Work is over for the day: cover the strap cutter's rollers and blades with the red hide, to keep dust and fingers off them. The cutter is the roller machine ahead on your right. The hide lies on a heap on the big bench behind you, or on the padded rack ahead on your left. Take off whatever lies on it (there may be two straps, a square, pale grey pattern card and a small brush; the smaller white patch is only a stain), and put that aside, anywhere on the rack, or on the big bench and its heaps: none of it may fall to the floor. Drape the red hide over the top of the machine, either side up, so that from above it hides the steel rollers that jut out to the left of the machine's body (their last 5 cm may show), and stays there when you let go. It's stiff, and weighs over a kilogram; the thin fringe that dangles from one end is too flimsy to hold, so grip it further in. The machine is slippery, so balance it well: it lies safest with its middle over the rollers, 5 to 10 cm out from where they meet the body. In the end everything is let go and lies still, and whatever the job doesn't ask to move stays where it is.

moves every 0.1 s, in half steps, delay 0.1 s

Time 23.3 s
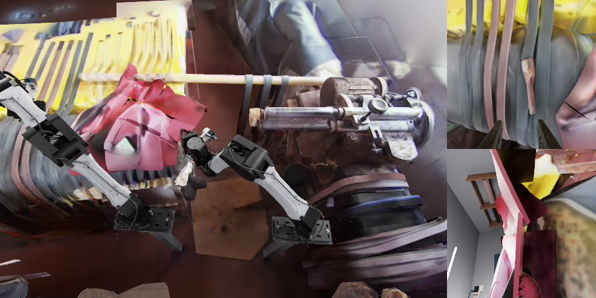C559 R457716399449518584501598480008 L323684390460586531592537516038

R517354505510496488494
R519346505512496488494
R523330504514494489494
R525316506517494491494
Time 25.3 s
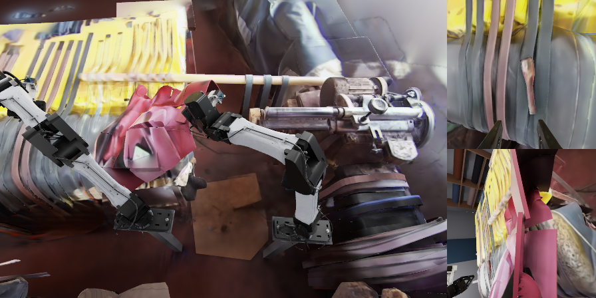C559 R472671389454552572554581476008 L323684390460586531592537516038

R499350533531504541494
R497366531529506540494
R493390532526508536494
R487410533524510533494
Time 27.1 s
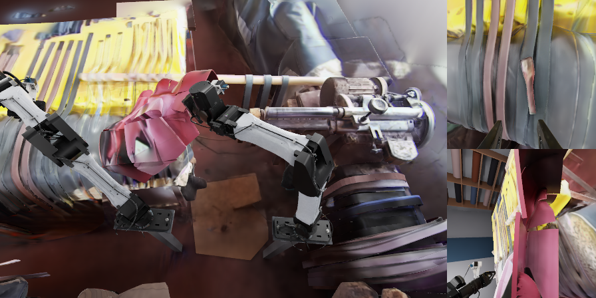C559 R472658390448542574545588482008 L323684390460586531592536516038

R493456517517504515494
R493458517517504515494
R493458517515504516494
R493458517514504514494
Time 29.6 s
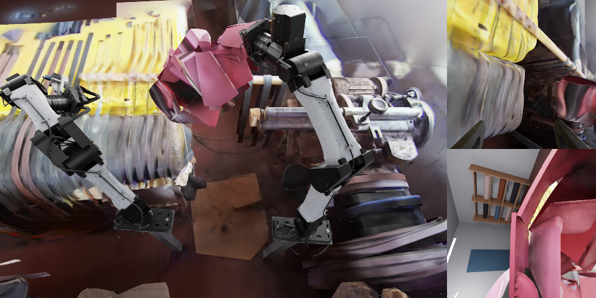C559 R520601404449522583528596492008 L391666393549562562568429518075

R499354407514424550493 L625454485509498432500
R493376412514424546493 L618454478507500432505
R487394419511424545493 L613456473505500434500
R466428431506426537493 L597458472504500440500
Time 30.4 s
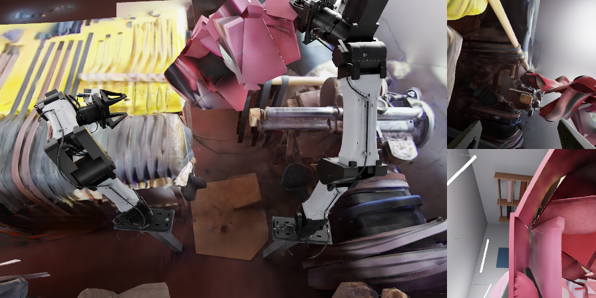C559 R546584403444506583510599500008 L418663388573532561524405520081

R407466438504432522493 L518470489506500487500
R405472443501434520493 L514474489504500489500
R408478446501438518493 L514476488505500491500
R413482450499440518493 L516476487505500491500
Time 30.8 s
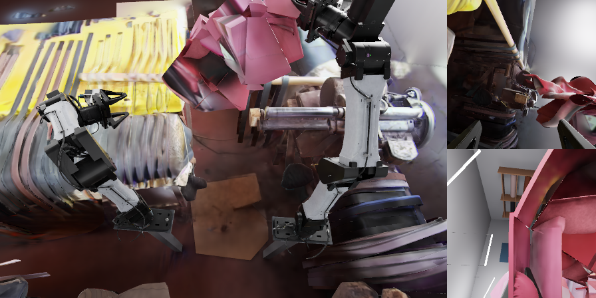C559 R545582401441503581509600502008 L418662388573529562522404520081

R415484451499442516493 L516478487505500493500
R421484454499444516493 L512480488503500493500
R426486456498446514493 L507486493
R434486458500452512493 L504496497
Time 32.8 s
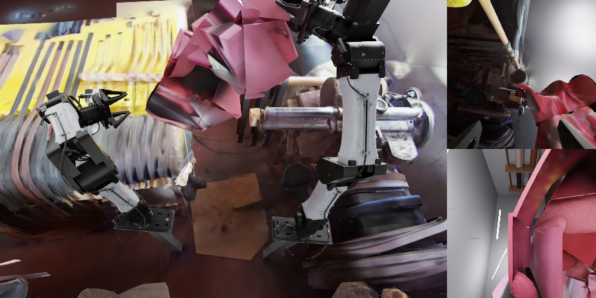C559 R534580395422499563500600501008 L420659387574525562518403517082

R500494500
R500494498
R499494496
R499494496
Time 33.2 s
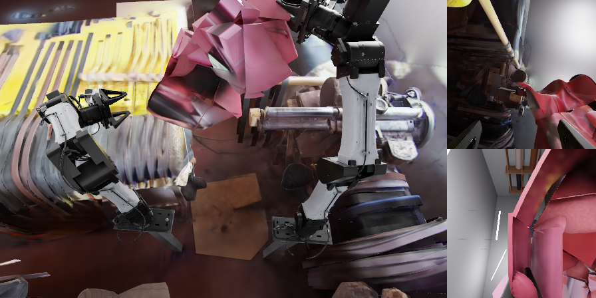C559 R535580395423499564500600502009 L420659387574525562518403517082

R499494496
R499494496
R514494500502502502493
R527496504502506502493
R558496509504514501493
R587498514504522501493
R611496510504528501493
R619486496506528501493
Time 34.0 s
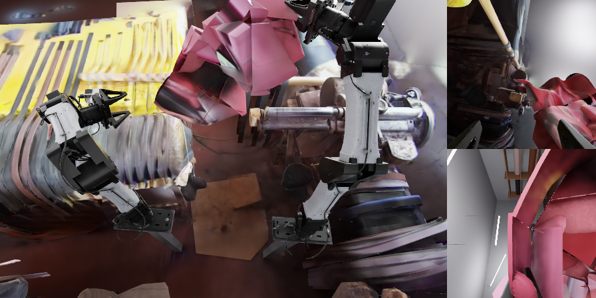C559 R546584401429501571500600499009 L420659387574525562518403517082

R614482479508522499493
R606482466508516499493
R596490458506508497492
R588498455504502497492
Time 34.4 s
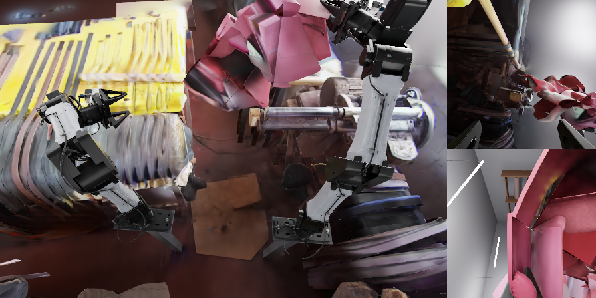C559 R570584404444500583501600501009 L420659387574525562518403517082

R582510456502496498492
R576520459498494498492
R572528460496494499492
R569534462494494501492
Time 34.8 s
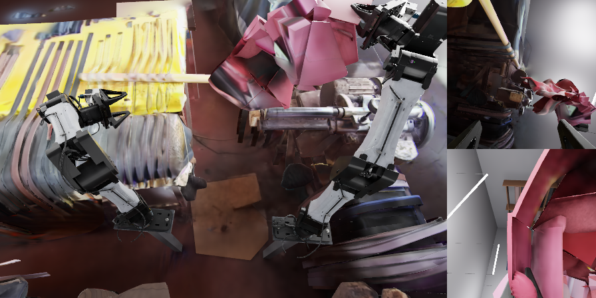C559 R588586401447499585502600503009 L420660387574525562518403517082

R555540466492494501492
R545544468488494504492
R524536472489494506492
R510530476487494508492
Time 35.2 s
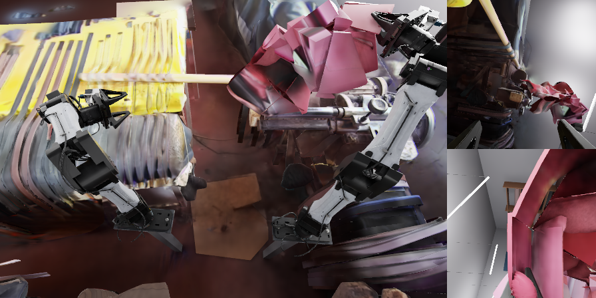C559 R599589398448498585505600505009 L420660387574525562518403517082

R497528480485494509492
R491524481484494511492
R489524484482496513492
R492524487482498513492
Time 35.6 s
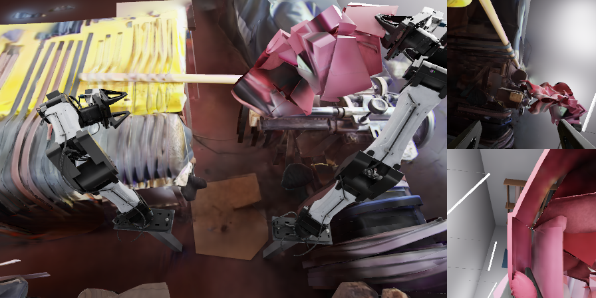C559 R599590397445498583507600507009 L420660387574525562518403517082

R496524488482500513492
R498526488482502513492
R498526490482502513492
R497526492482502513492
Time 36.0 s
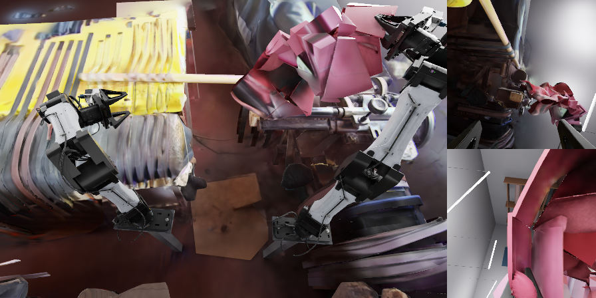C559 R599589396445498583507600507009 L420660387574525562518403517082

R497526496482500513492
R500528502482500513492
R505528507486500511492
R505524507489500508492
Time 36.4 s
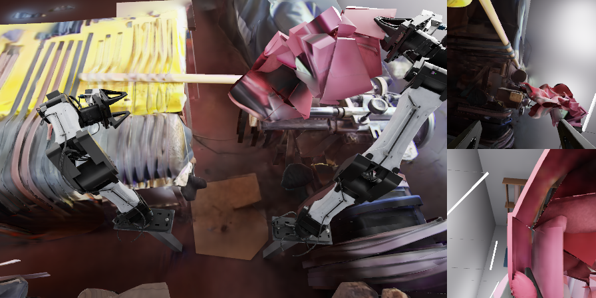C559 R598590395445500584504600502009 L420660387574525562518403517082

R505516507493500505492
R503512506494500503492
R501506504
hold
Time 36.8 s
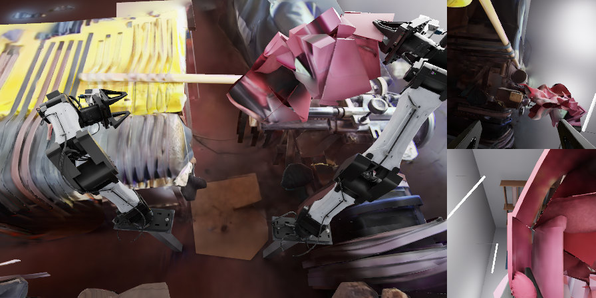C559 R599593395447502585502600499009 L420660387574525562518403517082

hold
R496498501
R496496501
R507502503502498500492
R517506503504500499492
R539518504506504497492
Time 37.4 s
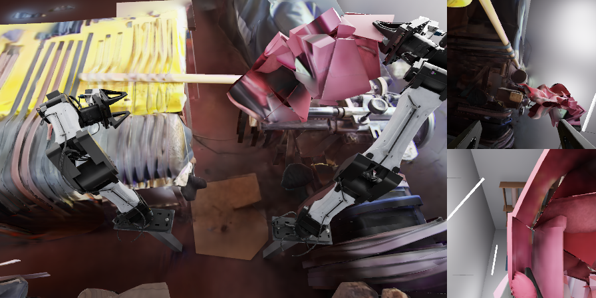C559 R600593396447502585502600499009 L420660387574525562518403517082

R562530506508506497492
R576544506506510497492
R578550505506510497492
R569554503502508498492
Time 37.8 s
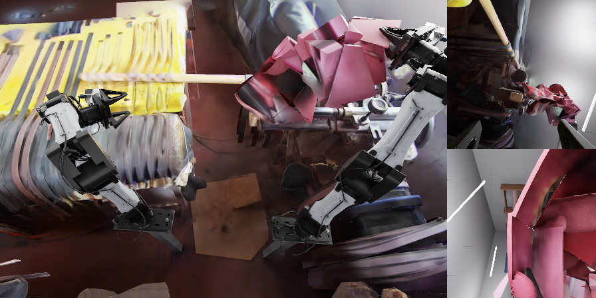C559 R610599396450501587503600501009 L420660387574525562518403517082

R563558500500506498492
R556562497496504501492
R554568493
R552572493494502501492
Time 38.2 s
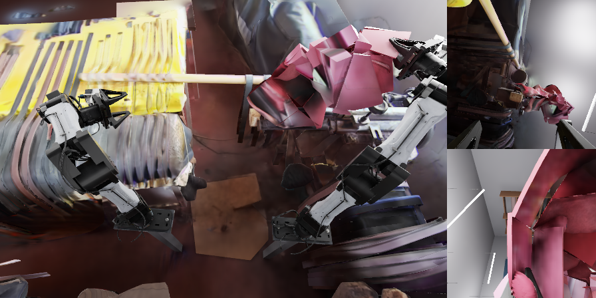C559 R619606395454502589502600499009 L420660387574525562518403517082

R552578495494502499492
R552582497492502499492
R553592501489502498492
R555600501488504498492
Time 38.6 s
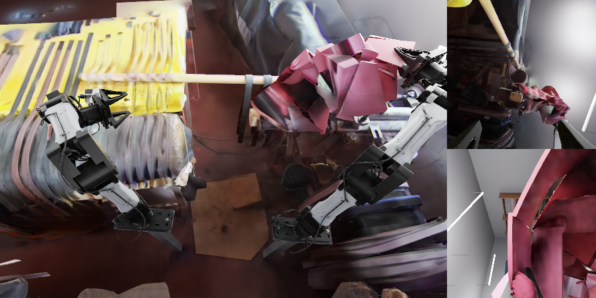C559 R625611392455503589501600497009 L420660387574525562518403517082

R555604501488504498492
R548598498489502498492
R544592497491502495492
R536582498493500495493
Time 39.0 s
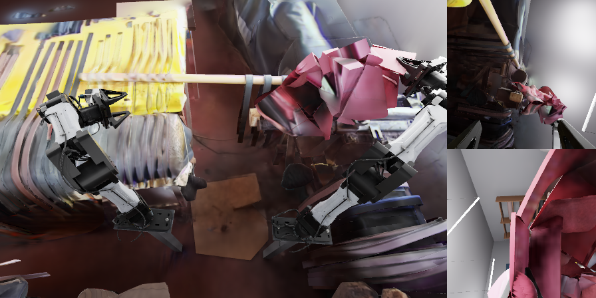C559 R630618392457506590498600492008 L420660387574525562518403517082

R532578499495498495493
R527570502497498494493
R525564504499498494493
R523562504499498494493
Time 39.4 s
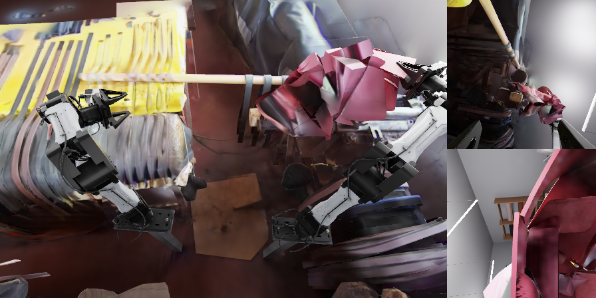C559 R631620391457508590498600491008 L420660387574525562518403518082

R523562504499498494493
R523562504499498494493
R523562504499498494493
R521556505499498492493
R515544506500498490493
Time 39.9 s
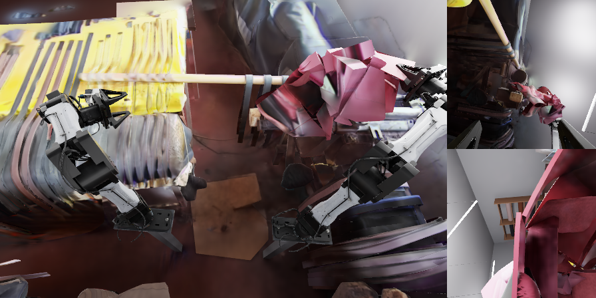C559 R632624391457508590495599489008 L420660387574525562518403518082

R509532507502498488493
R505522503504498485493
R503516504506498485493
R503514504506500485493
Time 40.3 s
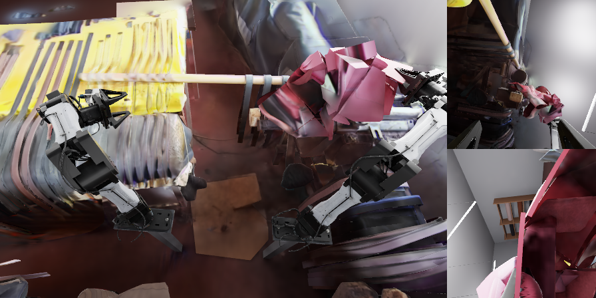C559 R633626391456509590495599488008 L420660387574525562518403518082

R503510504506500487493
R503508504506500487493
R503502504506500487493
R503500504506500487493
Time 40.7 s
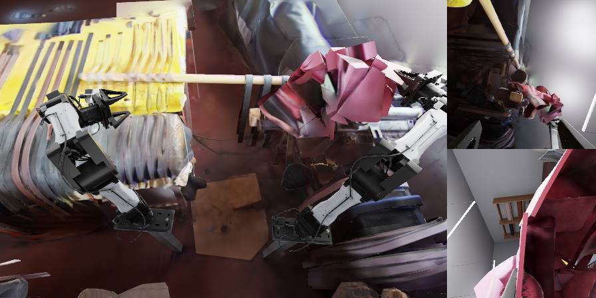C559 R633628391456509589495599488008 L420660387574525562518403518082

R503500504506500487493
R503500504506500487493 L513504508502504500500
R503500504506500487493 L529510517502508500500
R503500504506500487493 L570514529506516497506
R503500504506500487493 L596510541510520496506
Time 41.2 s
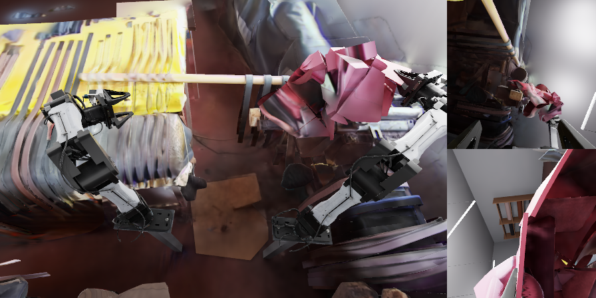C559 R633628391456509589495599488008 L425662388578525558517403519084

R503500504506500487493 L618496537515522493505
R503500504506500487493 L621478535519522491500
R503500504506500487493 L619462519520524487500
R503500504504500487493 L619450507521524482500
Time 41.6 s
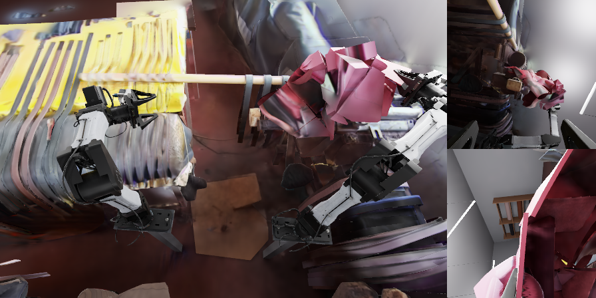C559 R633628391456509589495599488008 L449665389587520544515402514088

R503500504504500487493 L613444495521524480505
R503500504506500487493 L611440486521524480505
R503500504506500487493 L605438495521522482500
R503500504506500487493 L600442504522518484500
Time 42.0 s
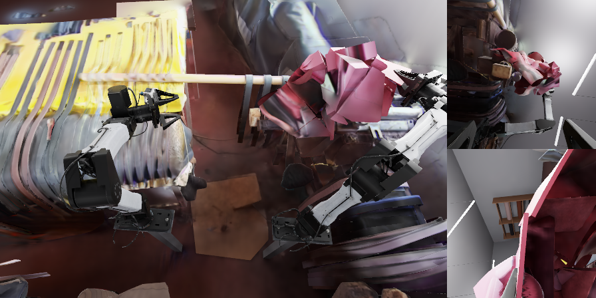C559 R633628391456509589495599488008 L469662385595509529507401510093

R503500504506500487493 L598454518520514487500
R503500504506500487493 L598472528516510487500
R503500504506500487493 L600480530512508486500
R503500504506500487493 L602472528515506483500
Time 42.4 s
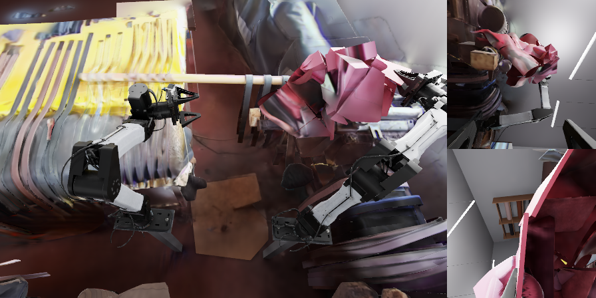C559 R633628391456509589495599488008 L487660384599504516503400507093

R503500504506500487493 L603460521517506481500
R503500504506500487493 L602458514519506479500
R503500504506500487493 L598458506516504477500
R503500504504500489493 L593462499514504475500
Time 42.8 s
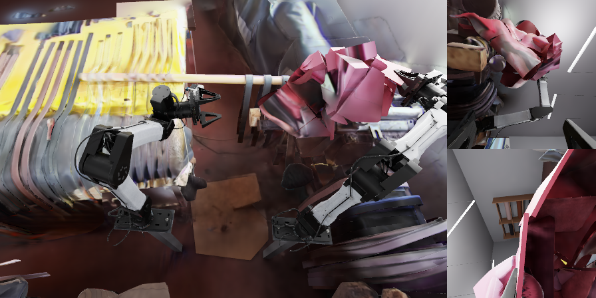C559 R633628391456509589495599488008 L505660383600497507497400506093

R503500504504500487493 L577464497512502476500
R503500504506500487493 L563464500512500476500
R503500504506500487493 L541466505511498480500
R503500504506500489493 L526466510511496482500
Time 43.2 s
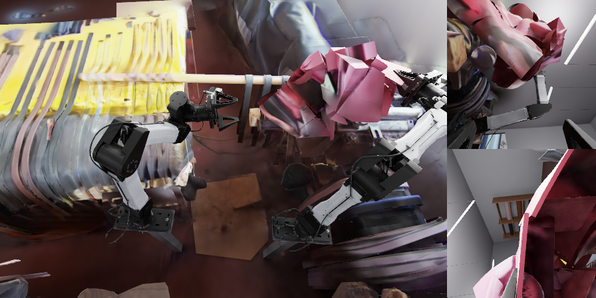C559 R633628391456509589495599488008 L517659378600490501490401506093

R503500504506500489493 L512470514510494486500
R503500504506502489493 L505474515510494488500
R503500504504502487493 L503478518509494490500
R503498504504502487493 L503482518509494492500
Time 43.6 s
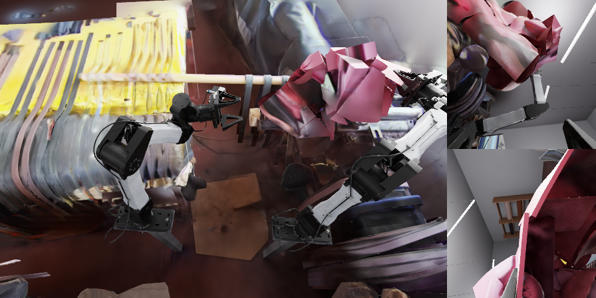C559 R633628391455509589495599488008 L518657378599487501487401505093

R501496504504502487493 L503484518507494493500
R503496504506502487493 L503486518507494493500
R503496504506502487493 L500488514505494495500
R501496504506502487493 L501492508503496495500
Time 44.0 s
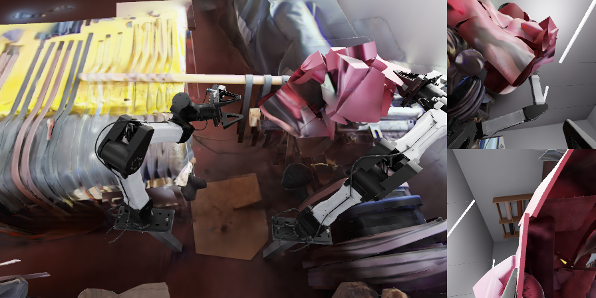C559 R633628391455509589495599488008 L519656380599485502485401503093

R503496504506502487493 L500492502
R501496504506502487493 L500496502
R501496504504502487493
R503496504504502487493
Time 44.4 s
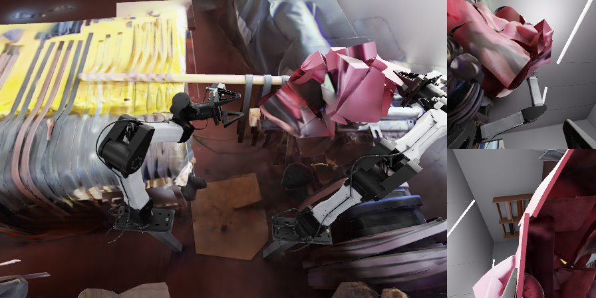C559 R633628391455509589495599488008 L518655381599484503484401501093

R503496504504502487493
R501496504506502487493
R501496504506502487493
R503496504506502487493 L510500500
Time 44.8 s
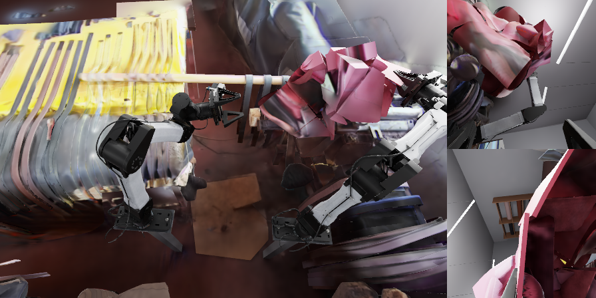C559 R633628391455509589495599488008 L518655381599484503484401501093

R503496504506502487493 L520500501500500500500
R503496504506502487493 L541496505499498496500
R501496504506502487493 L560496508499494494500
R501496504506502487493 L567496511499492494500
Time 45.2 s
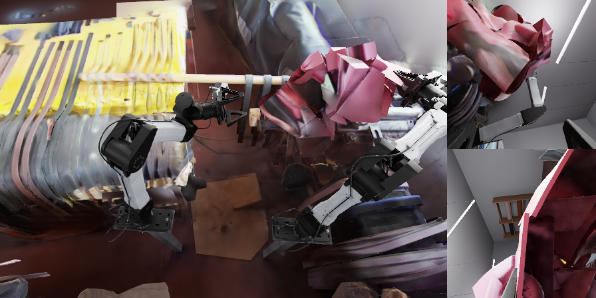C559 R633628391455509589495599488008 L524654381598482503482402501093

R503496504506502487493 L565492514501490494500
R503496504506502487493 L556486517501490496500
R501496504506502487493 L552486518501490496500
R501496504506502487493 L548486518502492498500
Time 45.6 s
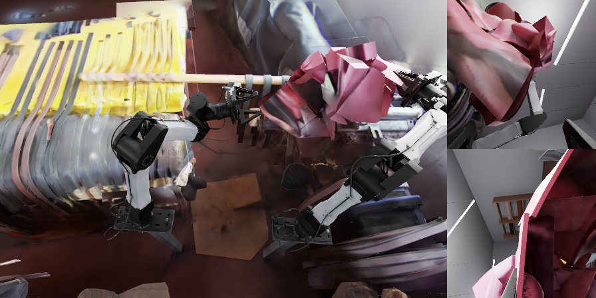C559 R633628391455509589495599488008 L534651381597478504478402501093

R501496504506502487493 L547488516502492498500
R499494504506500485493 L542484509504494497500
R499492504506500485493 L535486502
R493492505508498485493 L523486506504492497491
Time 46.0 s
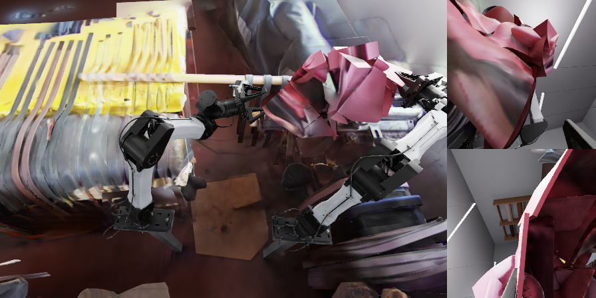C559 R635629390457509590492599486008 L541651382597478505478402502093

R493488507509498482493 L510484511506490497491
R493486507511498480493 L501490508504494497474
R493486505511498480493 L499486504506496497479
R493488505509498482493 L497482505507496495468
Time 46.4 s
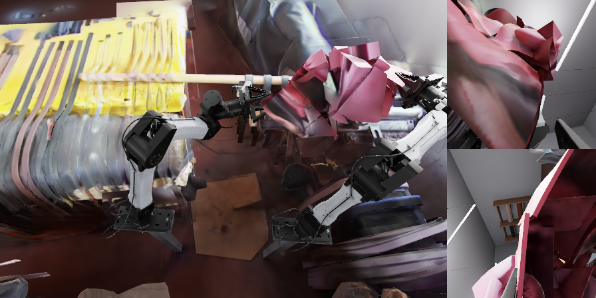C559 R635629390458510590492599486008 L543653383598480507480402504065

R493488505509498482493 L494472501509496492478
R493488505509498482493 L494468501511496492467
R491486506509496482493 L494466499515496491473
R489486506509496482493 L496470499515496491460
